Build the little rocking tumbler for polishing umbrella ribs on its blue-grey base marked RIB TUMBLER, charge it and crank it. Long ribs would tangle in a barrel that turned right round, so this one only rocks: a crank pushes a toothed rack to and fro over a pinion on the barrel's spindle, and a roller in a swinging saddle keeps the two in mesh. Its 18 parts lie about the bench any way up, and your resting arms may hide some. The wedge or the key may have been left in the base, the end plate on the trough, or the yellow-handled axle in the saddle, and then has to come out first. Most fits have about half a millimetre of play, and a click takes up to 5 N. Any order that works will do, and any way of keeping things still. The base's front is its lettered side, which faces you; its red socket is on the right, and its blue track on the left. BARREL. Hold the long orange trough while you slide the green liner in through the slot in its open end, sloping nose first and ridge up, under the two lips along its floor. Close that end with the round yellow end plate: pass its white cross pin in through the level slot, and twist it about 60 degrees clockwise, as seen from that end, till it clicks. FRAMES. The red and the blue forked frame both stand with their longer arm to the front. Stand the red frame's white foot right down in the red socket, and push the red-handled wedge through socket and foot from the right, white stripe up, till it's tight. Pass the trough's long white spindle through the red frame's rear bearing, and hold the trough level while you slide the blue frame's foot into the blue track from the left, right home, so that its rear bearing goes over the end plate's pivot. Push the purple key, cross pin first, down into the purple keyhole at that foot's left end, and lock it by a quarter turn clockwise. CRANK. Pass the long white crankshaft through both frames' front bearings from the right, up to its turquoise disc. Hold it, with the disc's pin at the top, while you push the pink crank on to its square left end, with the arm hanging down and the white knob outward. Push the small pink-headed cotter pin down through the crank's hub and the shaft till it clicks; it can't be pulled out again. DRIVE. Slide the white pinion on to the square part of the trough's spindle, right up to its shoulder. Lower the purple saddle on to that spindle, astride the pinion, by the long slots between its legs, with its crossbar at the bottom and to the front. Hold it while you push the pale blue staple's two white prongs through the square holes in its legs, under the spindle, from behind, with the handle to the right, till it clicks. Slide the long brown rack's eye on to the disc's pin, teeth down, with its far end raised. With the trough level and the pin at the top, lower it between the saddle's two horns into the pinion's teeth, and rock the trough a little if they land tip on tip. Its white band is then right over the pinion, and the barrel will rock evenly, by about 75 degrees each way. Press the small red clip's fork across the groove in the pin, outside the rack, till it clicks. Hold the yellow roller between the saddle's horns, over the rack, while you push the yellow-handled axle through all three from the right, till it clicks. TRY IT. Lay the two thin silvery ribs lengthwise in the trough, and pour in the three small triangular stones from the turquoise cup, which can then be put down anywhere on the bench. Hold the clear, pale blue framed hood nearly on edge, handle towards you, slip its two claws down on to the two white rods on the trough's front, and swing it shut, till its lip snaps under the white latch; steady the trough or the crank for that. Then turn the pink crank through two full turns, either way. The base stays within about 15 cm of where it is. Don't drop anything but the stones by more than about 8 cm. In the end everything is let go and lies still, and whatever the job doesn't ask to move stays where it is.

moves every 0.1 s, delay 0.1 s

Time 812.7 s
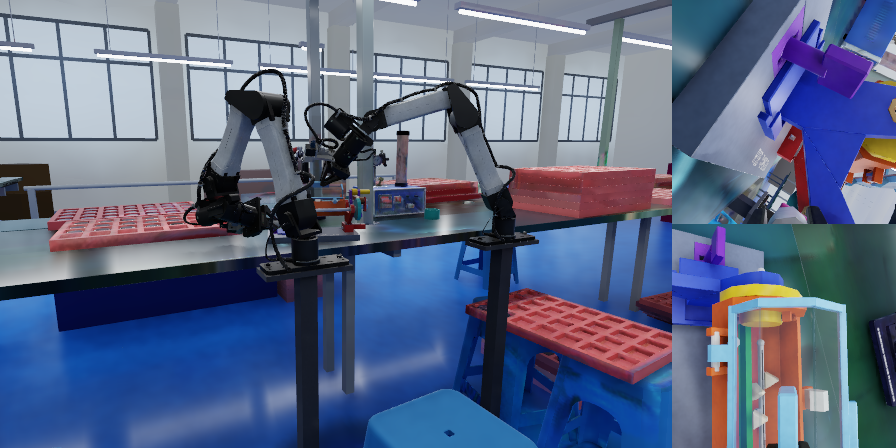C510 R487530579445575537485448584008 L455555554559533574491412547018

R500512499497501496493
R499512499498501497493
R499512499498501497493
R498512499498501497493
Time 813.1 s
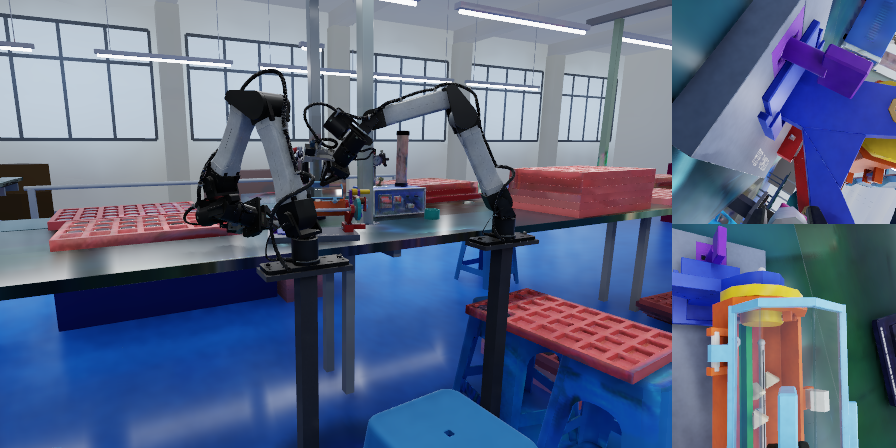C510 R487530579446576536485448584008 L455555554559533574491412547018

R498512499498501497493
R499512499498501497493
R500512499498501498493
R500512499498501498493
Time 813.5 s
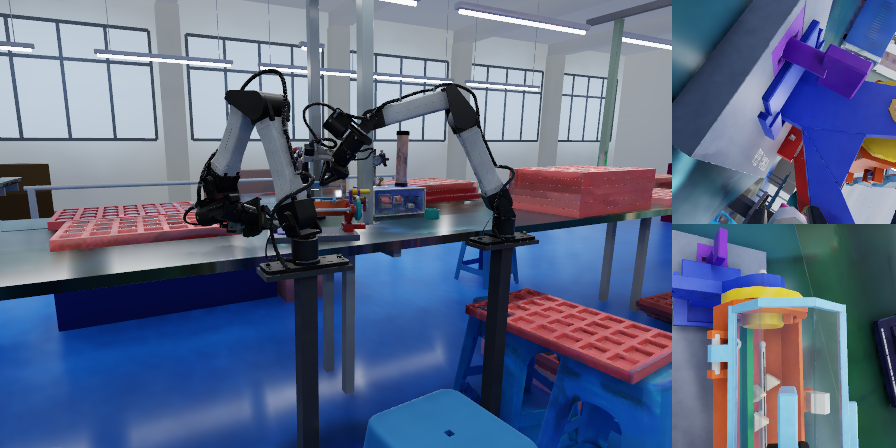C510 R487530579446576536484449584008 L455555554559533574491412547018

R500511499498501498493
R500511500498501498493
R501508500
R502506501
